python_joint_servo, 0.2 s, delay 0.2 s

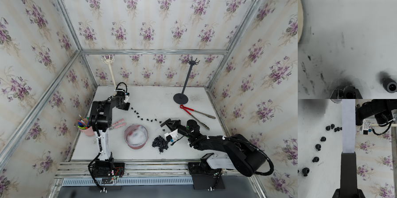R joints 30 76 13 48 -22 -94, 262 -78 126, 59 77 -24, 16 17 97, 17. L joints -5 120 80 -26 4 10, 474 246 18, 40 -12 -91, -28 -96 0, 19. Camera -159 62 874, 65 -1 -76, -1 -100 1
right.servo_j([0.519, 1.322, 0.224, 0.831, -0.382, -1.634])
right.gripper.move(0.017)
left.servo_j([-0.094, 2.094, 1.395, -0.448, 0.077, 0.182])
left.gripper.move(0.019)

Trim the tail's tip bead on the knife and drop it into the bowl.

right.gripper.move(0.000)
left.servo_j([-0.104, 2.050, 1.442, -0.556, 0.087, 0.217])
left.gripper.move(0.006)
